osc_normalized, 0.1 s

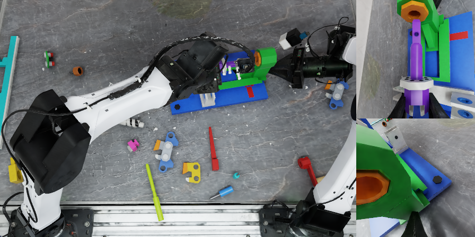R 412 -267 36, 19 86 -48, 88 -36 -30, 0. L 377 -94 112, 52 -41 -75, -85 -16 -50, 30. Camera 3 6 815, 32 -1 -95, -1 -100 1

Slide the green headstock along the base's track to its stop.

[0.000, 0.000, 0.000, 0.000, 0.000, 0.000, 1.00, 0.000, 0.000, 0.000, 0.000, 0.000, 0.000, 1.00]
